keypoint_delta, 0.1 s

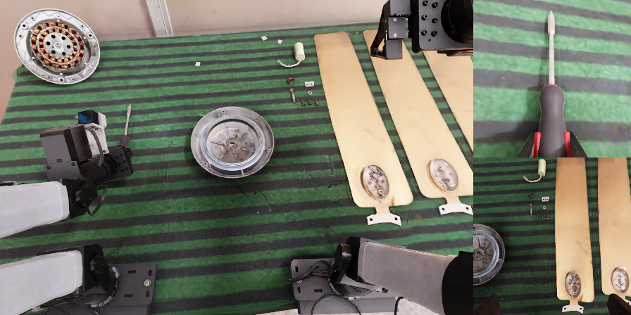R 245 257 309, -1 86 50, 100 -1 4, 95. L -269 563 303, 3 70 71, 98 -17 13, 28. Camera 587, 1 89 46, 100 -1 0

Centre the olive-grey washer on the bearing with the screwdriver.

L507464521491477518547473526
